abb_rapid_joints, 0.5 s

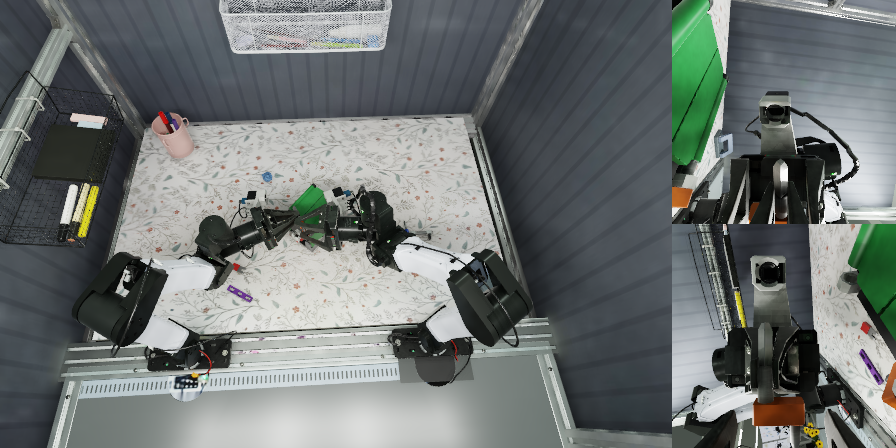R joints 34 81 34 33 -47 85, 242 5 197, 14 98 -15, -11 -14 -99, 58. L joints -29 89 24 68 40 -100, 274 26 200, 35 -93 6, 10 10 99, 8. Camera -146 -48 965, 46 -3 -89, -5 -100 0
T_ROB_R: MoveAbsJ [34.3,80.8,34.4,33.1,-47.4,85.0], vmax, fine, tool0;
T_ROB_R: g_MoveTo 58.0;
T_ROB_L: MoveAbsJ [-28.8,88.5,24.2,68.2,39.6,-100.3], vmax, fine, tool0;
T_ROB_L: g_MoveTo 8.2;

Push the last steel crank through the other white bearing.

T_ROB_R: MoveAbsJ [34.4,80.9,34.4,33.8,-45.9,85.0], vmax, fine, tool0;
T_ROB_R: g_MoveTo 58.1;
T_ROB_L: MoveAbsJ [-28.8,88.5,24.2,67.9,39.6,-100.3], vmax, fine, tool0;
T_ROB_L: g_MoveTo 2.8;
